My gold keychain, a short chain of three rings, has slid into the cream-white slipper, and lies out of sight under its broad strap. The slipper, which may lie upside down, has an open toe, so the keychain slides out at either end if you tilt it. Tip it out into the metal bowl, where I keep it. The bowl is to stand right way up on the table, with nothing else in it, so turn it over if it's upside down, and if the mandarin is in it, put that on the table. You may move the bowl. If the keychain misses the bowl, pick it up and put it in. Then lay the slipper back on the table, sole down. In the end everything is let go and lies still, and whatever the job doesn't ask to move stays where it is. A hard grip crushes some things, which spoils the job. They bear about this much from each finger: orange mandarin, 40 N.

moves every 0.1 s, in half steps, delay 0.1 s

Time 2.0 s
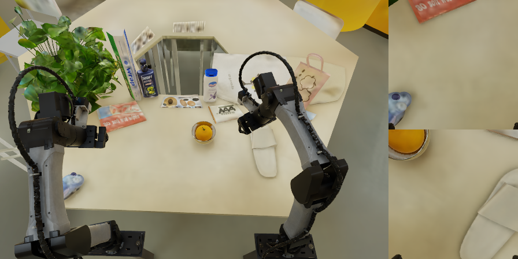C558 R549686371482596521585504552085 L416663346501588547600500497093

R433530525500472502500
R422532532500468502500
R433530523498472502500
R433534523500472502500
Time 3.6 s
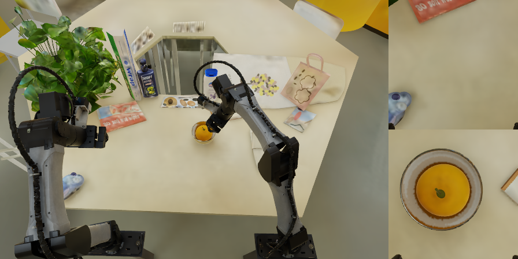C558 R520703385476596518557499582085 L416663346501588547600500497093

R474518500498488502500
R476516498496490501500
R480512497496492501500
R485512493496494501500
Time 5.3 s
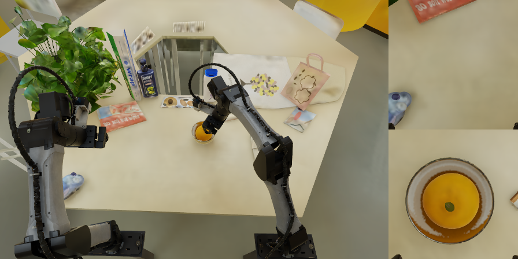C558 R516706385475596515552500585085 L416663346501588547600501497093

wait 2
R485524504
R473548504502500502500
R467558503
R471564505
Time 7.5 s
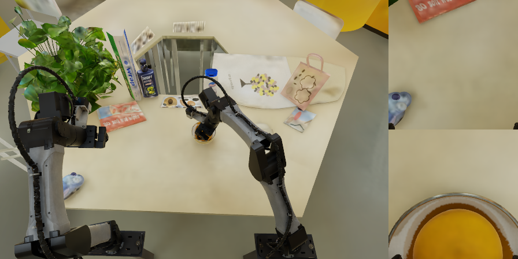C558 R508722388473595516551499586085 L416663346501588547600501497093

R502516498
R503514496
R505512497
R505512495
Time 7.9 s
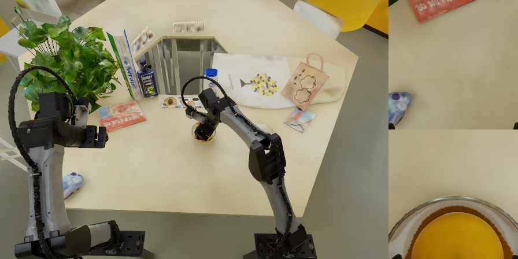C558 R508723388473595517552499585084 L416663346501588547600501497093

R507510495
R507510495
R507508495
R507508495
R505508495
R505508495
R505508497
R503508496
R503506496496500497495
R503506496496500497495
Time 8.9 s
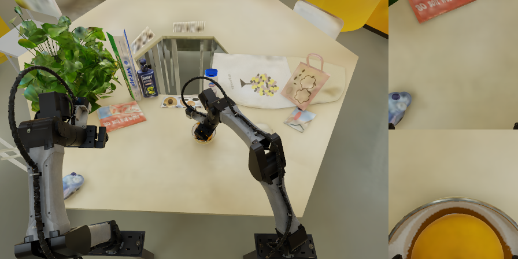C558 R508723388473595517552499585083 L416663346501588547600501497093

R503504496498500498492
R503500496498500500492
R501498496498500500492
R501496496498498500492
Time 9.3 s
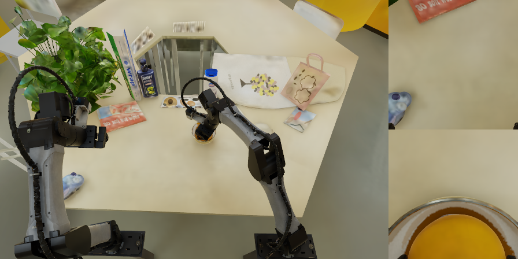C558 R508724388474595517552499585076 L416663346501588547600501497093

R501496496498498500495
R501496496498500500495
R501496496500500500506
R500496498
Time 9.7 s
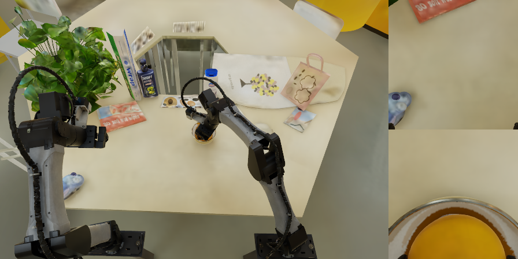C558 R508724388474595517552499585076 L416663346501588547600501497093

R500496498
R500496498
R500496498
R500496498
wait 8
R512458492
R523418484
R525382472
R516348474507500505500
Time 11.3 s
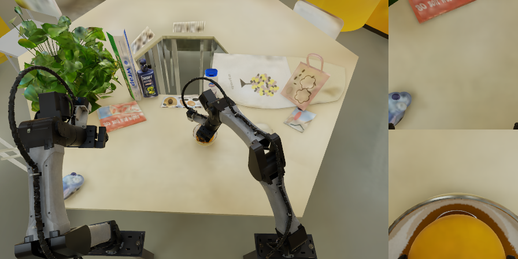C558 R511724383478597510552503585076 L416663346501588547600501497093

R500356498516498511500
R474372496524498514500
R457402479522496514500
R443424464520494512500
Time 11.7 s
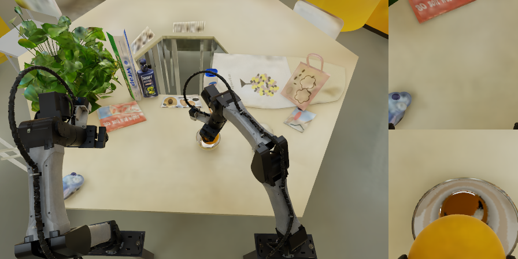C558 R513712377481598505552506585076 L416663346501588547600501497093

R432446458520490513500
R429460464522488516500
R433464477525490518500
R431474490529486521500
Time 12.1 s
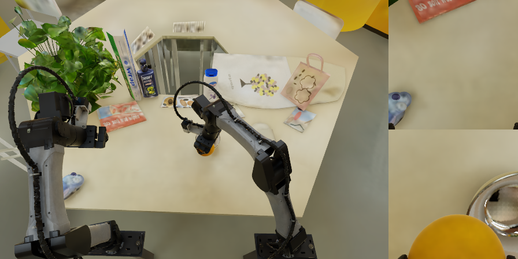C558 R508713362484599499545508589076 L416663346501588547600501497093

R426486496528484525500
R425492500528482525500
R426498506530480527500
R431496515530480529500
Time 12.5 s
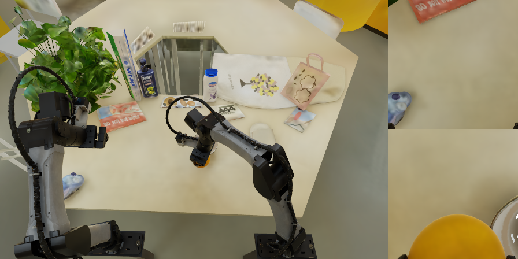C558 R503720352485599497538509592076 L416663346501588547600501497093

R433488523529480531500
R432474531531482532500
R435458540531486534500
R439458540527490531500
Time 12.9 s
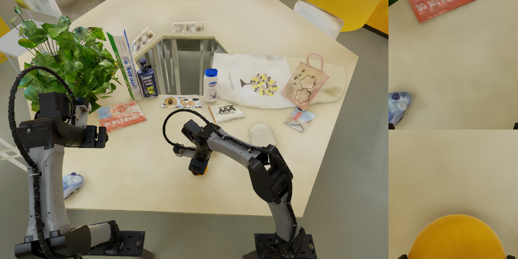C558 R501728348485599497530508595076 L416663346501588547600501497093

R440464543525492531500
R440472543524494528500
R440476543524494528500
R440482543524494528500
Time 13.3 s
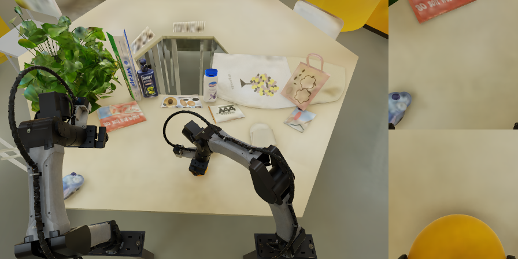C558 R501728348484599498529507595076 L416663346501588547600501497093

R438488542524494528500
R438494542522494528500
R438496542520494526500
R438494542520494526500
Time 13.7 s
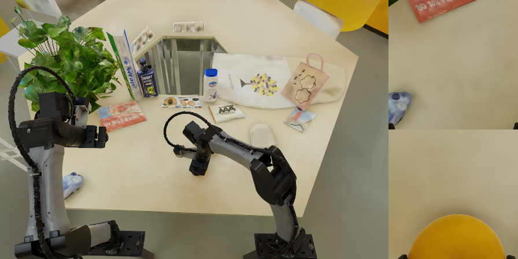C558 R501728348482598499529506596076 L416663346501588547600501497093

R438494542520494526500
R438494542520494526500
R438494542520494526500
R438494542520494526500
R438494542520494526500
R438494542520494526500
R438494542520494526500
R438494542520494526517
R438492542520494526517
R445488539518494523511
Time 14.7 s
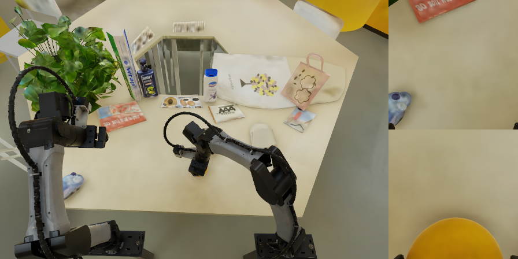C558 R500729348480598501528505596086 L416663346501588547600501497093

R458482536515496519500
R477440531514498514500
R491400527510500512500
R518382523514510512500
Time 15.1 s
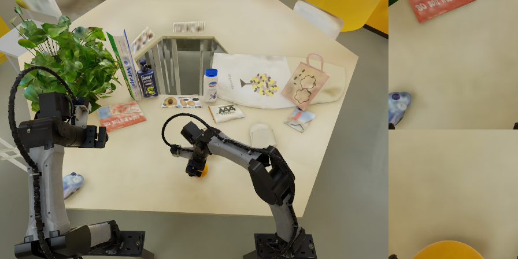C558 R497728349477597502526504597092 L416663346501588547600501497093

R543374519520520515500
R571400512524530516500
R587430514524540514500
R569458522524538512500
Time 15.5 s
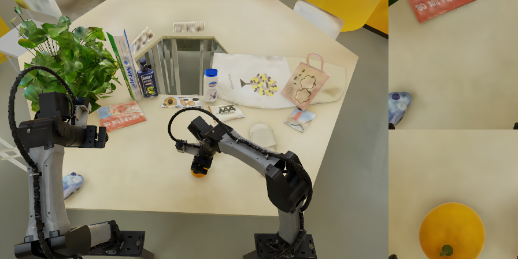C558 R504716347474596507531502595092 L416663346501588547600501497093

R561470533526542514500
R561470538532544517500
R550464541532540517500
R554456543536542518500
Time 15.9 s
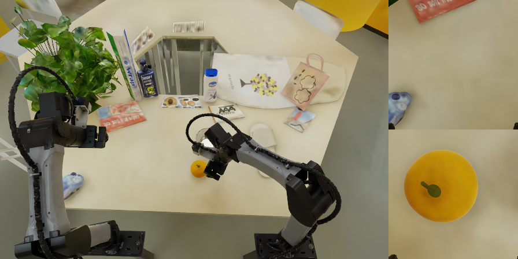C558 R518718343476596514547499588092 L416663346501588547600501497093

R555456546537546520500
R548462542532540517500
R556464544534544518500
R558466544536546518500
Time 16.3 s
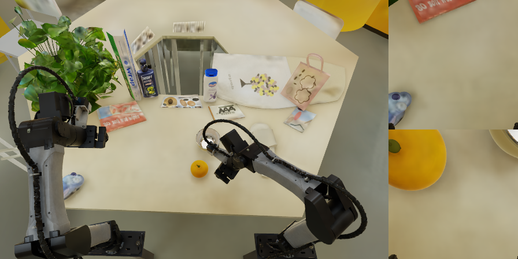C558 R528718342476594525562495579092 L416663346501588547600501497093

R548468540532540515500
R552462541534542516500
R555462546538546516500
R573470536539554519500
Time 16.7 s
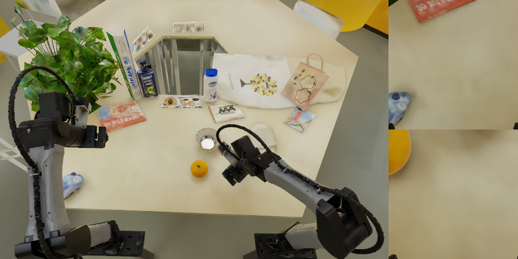C558 R537720341478591534574493567092 L416663346501588547600501497093

R579470535542558517500
R575468539544558517500
R572466540544558517500
R549460545538546516500
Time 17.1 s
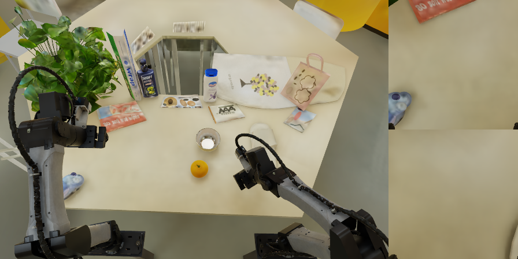C558 R550723339485587546588490547092 L416663346501588547600501497093

R545458544538542514500
R543458546538540514500
R548462538536540512500
R536458538533532510500
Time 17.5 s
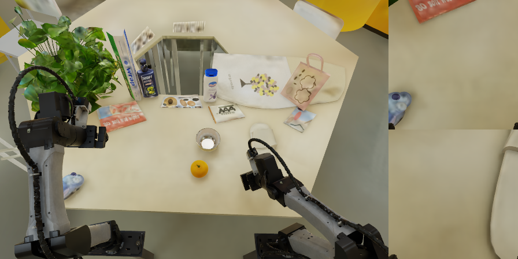C558 R558724338491583555595491530092 L416663346501588547600501497093

R528456541533530510500
R526456541533528510500
R530460537531528509500
R528458537531526509500
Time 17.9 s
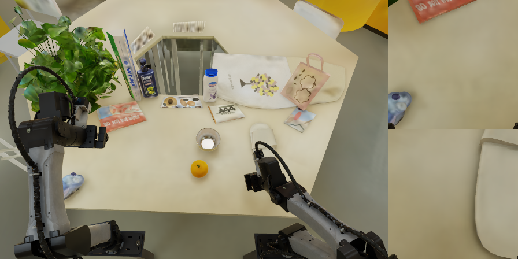C558 R562725338495581559597491521092 L416663346501588547600501497093

R526456537531524507500
R524456536531524507500
R526456537529524507500
R522456536527522507500
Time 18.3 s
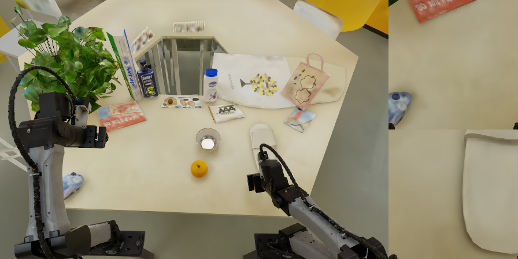C558 R565725337498579562599492514092 L416663346501588547600501497093

R518456537527518507500
R512456536525514506500
R510456538525512506500
R508454538526512504500
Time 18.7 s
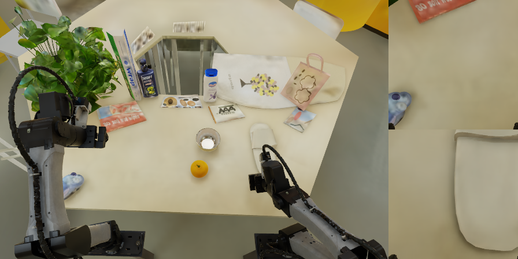C558 R566726337500578563599492510092 L416663346501588547600501497093

R508454538524512504500
R507458534522510504500
R504468525515508505500
R501476518512504504500
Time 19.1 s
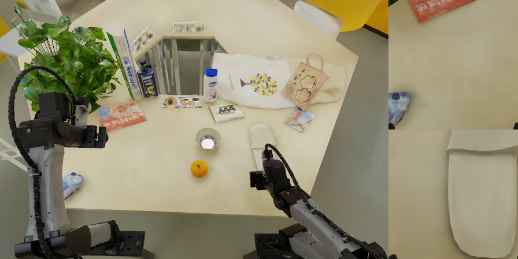C558 R567723340502574568600493506092 L416663346501588547600501497093

R498482514508502501500
R497488508
R497492506
R498498502
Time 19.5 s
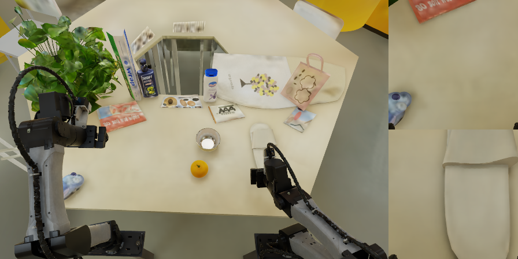C558 R568720342502571571600493503092 L416663346501588547600501497093

hold
R498502498
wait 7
R500504498
hold
hold
hold
R527504511490496496500
R555504521481494491500
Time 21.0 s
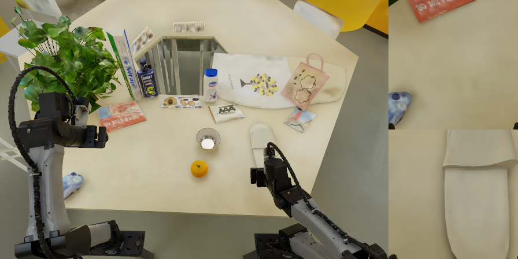C558 R568720342503571571600493503092 L416663346501588547600501497093

R574502531476492488500
R541502519481486491500
R534506516481476495500
R542510515478472498500
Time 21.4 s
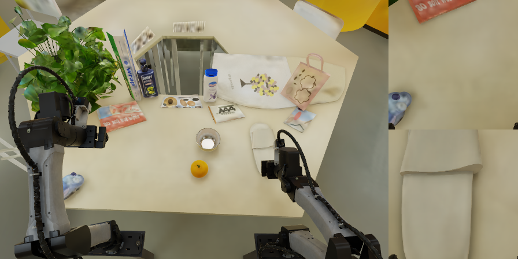C558 R580719348508577564599488501092 L416663346501588547600501497093

R562506527476470500500
R537504518484474501500
R527504519487466504500
R532508517487462508500
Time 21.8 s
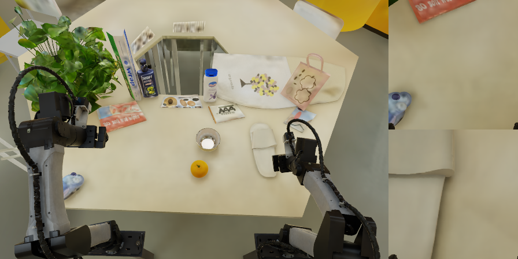C558 R591719352506582556599487509092 L416663346501588547600501497093

R552508527486462512500
R534506518490470511500
R524506514496464513500
R528508513499462516500
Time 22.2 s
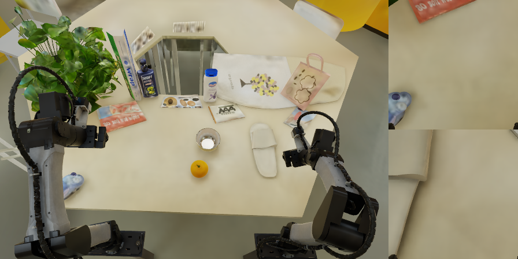C558 R602719357499586552598490520092 L416663346501588547600501497093

R543508521501462518500
R532508515502470514500
R512506510506470515500
R505506505506472515500
